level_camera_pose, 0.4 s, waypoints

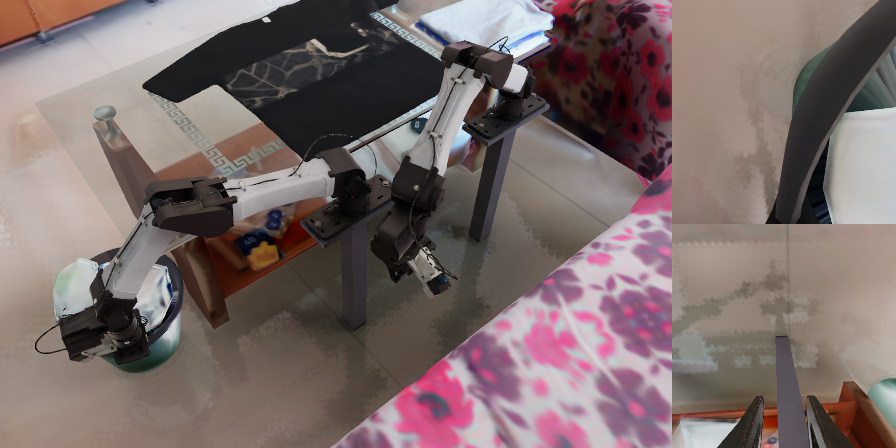R 99 985 713, -8 100 -3, -81 -8 -59, 32. L -469 1120 629, -17 96 21, -34 -26 90, 5. Camera 1339, -3 76 65, 100 3 0
R525746428492600497419492441032 L383780407483596521466474590005

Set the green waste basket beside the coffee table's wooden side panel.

R525746428492600497419492441033 L382780407483596522465473590000
